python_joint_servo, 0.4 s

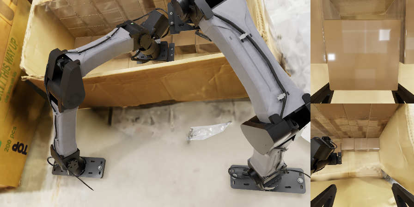R joints 36 96 125 -89 21 30, 317 -148 361, 58 0 -82, 1 -100 1, 92. L joints -37 128 104 -50 -10 -36, 415 43 56, 32 0 -95, 0 -100 -1, 92. Camera -115 -204 853, 38 27 -88, 10 -96 -25
right.servo_j([0.629, 1.676, 2.190, -1.552, 0.358, 0.521])
right.gripper.move(0.092)
left.servo_j([-0.641, 2.231, 1.810, -0.881, -0.182, -0.620])
left.gripper.move(0.092)

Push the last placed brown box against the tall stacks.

left.servo_j([-0.652, 2.182, 1.801, -0.918, -0.189, -0.637])
